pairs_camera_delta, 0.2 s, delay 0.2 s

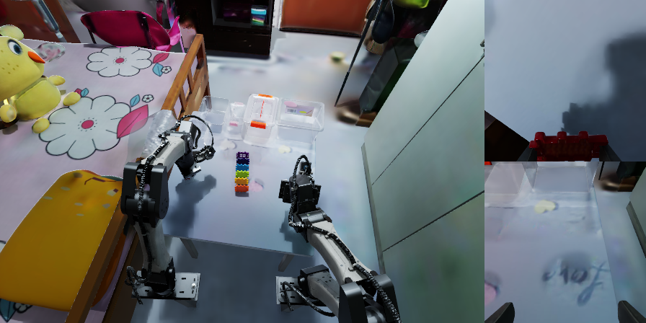R 197 79 910, 15 -35 92, 98 14 -10, 81. L -210 36 1024, -7 41 91, 53 79 -31, 48. Camera 934, 0 -55 -83

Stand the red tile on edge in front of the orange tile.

R: position x=+36 y=-7 z=-1 rotation rx=-6.1 ry=-5.0 rz=-5.9 grip=+1 | L: position x=+64 y=-16 z=-42 rotation rx=+20.6 ry=+4.7 rz=-20.8 grip=-11
